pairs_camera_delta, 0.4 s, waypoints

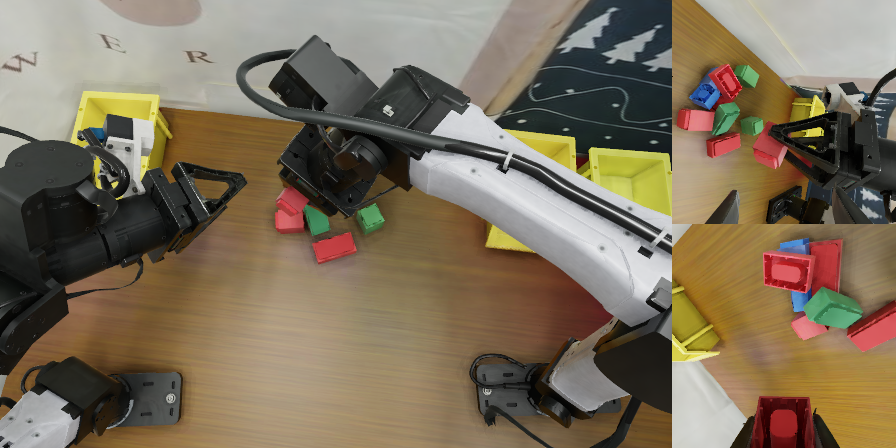R -43 -44 595, -41 20 89, 76 61 22, 31. L -124 -32 525, 67 -34 66, 53 -40 -75, 55. Camera 728, 1 -27 -96

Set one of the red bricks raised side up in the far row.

R: position x=-19 y=-10 z=-27 rotation rx=-15.1 ry=-5.9 rz=+9.4 grip=-31 | L: position x=+2 y=+2 z=+2 rotation rx=+0.1 ry=+0.2 rz=+0.0 grip=-1
